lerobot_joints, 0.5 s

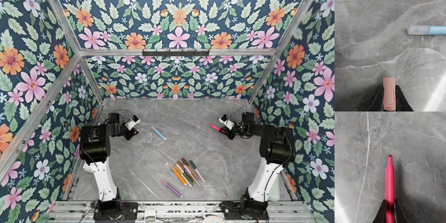R joints -12 117 66 -13 -40 -52, 444 -289 29, 45 56 -70, 77 -64 -1, 14. L joints 9 119 67 -11 38 48, 447 269 14, 42 -55 -72, -76 -65 5, 14. Camera -113 57 903, 64 1 -77, 0 -100 -1
{"right_j1.pos": -12.0, "right_j2.pos": 117.0, "right_j3.pos": 66.2, "right_j4.pos": -12.7, "right_j5.pos": -39.8, "right_j6.pos": -52.0, "right_grip.pos": 15, "left_j1.pos": 9.0, "left_j2.pos": 119.1, "left_j3.pos": 66.7, "left_j4.pos": -11.4, "left_j5.pos": 37.9, "left_j6.pos": 47.7, "left_grip.pos": 15}

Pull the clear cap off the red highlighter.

{"right_j1.pos": -11.8, "right_j2.pos": 117.7, "right_j3.pos": 64.2, "right_j4.pos": -11.2, "right_j5.pos": -39.4, "right_j6.pos": -52.1, "right_grip.pos": 0, "left_j1.pos": 8.6, "left_j2.pos": 119.4, "left_j3.pos": 65.7, "left_j4.pos": -7.7, "left_j5.pos": 36.8, "left_j6.pos": 47.2, "left_grip.pos": 0}
